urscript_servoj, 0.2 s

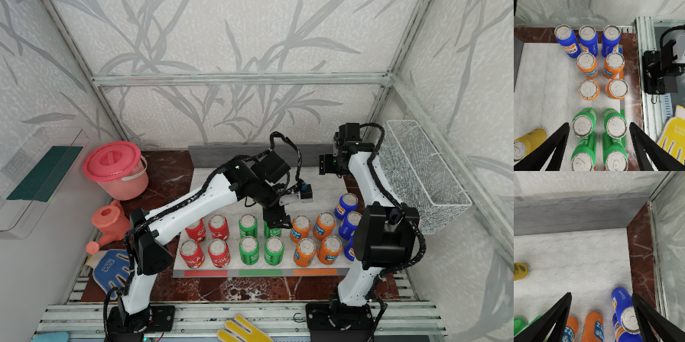R joints -4 101 91 -51 0 0, 440 -337 204, 50 -4 -87, -8 -100 0, 80. L joints -57 121 125 -66 17 27, 235 -147 240, 1 -56 -83, -100 -2 1, 77. Camera -130 -57 877, 64 0 -77, -1 -100 -1
servoj([-0.0668, 1.7577, 1.5964, -0.8888, 0.0057, 0.0001]) # right
rq_move(39) # right
servoj([-0.9929, 2.1051, 2.1866, -1.1473, 0.3037, 0.4719]) # left
rq_move(47) # left

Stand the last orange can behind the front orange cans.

halt
